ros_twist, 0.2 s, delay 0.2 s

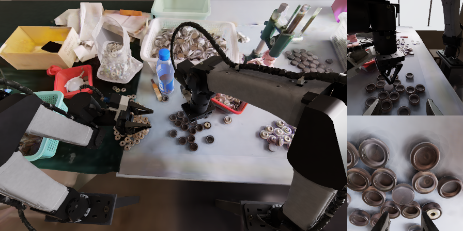R 313 -62 47, 0 0 -100, 45 -89 0, 37. L 264 100 133, 0 -100 0, -100 0 2, 51. Camera 55 2 550, 47 4 -88, 4 -100 -2

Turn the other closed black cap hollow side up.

right_twist: {linear: {x: 0.002, y: 0.000, z: 0.000}, angular: {x: 0.00, y: 0.00, z: 0.00}}
right_gripper: {position: 0.036}
left_twist: {linear: {x: 0.000, y: 0.000, z: 0.000}, angular: {x: 0.00, y: 0.00, z: 0.00}}
left_gripper: {position: 0.052}
